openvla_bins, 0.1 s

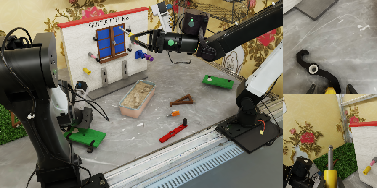R -21 -176 703, -100 -10 -2, 1 -33 94, 14. L -197 82 798, 17 11 98, 98 12 -18, 38. Camera 545, 0 -83 -56

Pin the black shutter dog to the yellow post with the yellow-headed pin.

128 128 128 128 128 128 0 128 128 128 128 128 128 0
